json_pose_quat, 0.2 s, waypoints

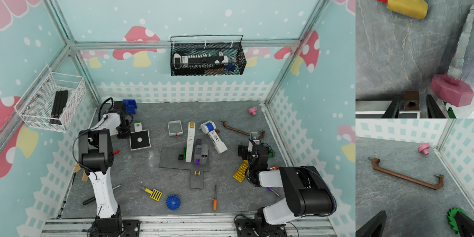R 363 -343 84, 88 -27 -38, -20 -96 21, 95. L 461 333 42, 25 5 -97, 95 20 26, 38. Camera -121 48 892, 63 -1 -77, -1 -100 0
{"right": {"position": [0.363, -0.343, 0.084], "rotation": [0.143, 0.831, -0.028, 0.537], "gripper": 0.095}, "left": {"position": [0.461, 0.333, 0.042], "rotation": [0.082, 0.626, 0.769, 0.100], "gripper": 0.038}}

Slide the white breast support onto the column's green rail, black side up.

{"right": {"position": [0.363, -0.343, 0.085]}, "left": {"position": [0.460, 0.333, 0.035], "rotation": [0.077, 0.627, 0.770, 0.096]}}
